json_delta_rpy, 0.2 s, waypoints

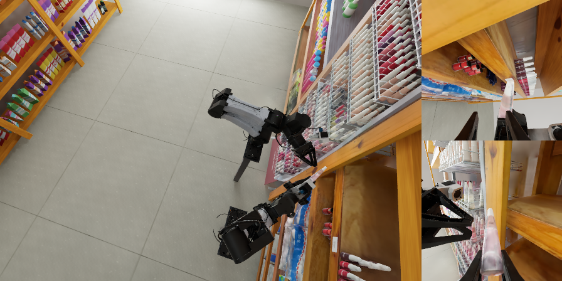R 227 45 202, 58 81 6, 81 -58 1, 22. L 225 118 209, 75 -62 -23, -4 -39 92, 33. Camera -101 -240 1019, -12 37 -92, 95 30 0

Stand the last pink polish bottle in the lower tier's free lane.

{"right": {"position": {"x": 1.9, "y": 2.1, "z": 5.4}, "rotation": {"roll": 1.5, "pitch": -0.2, "yaw": -0.4}, "grip": 0.00}, "left": {"position": {"x": 0.9, "y": -4.2, "z": 23.5}, "rotation": {"roll": -1.7, "pitch": -5.2, "yaw": -0.9}}}
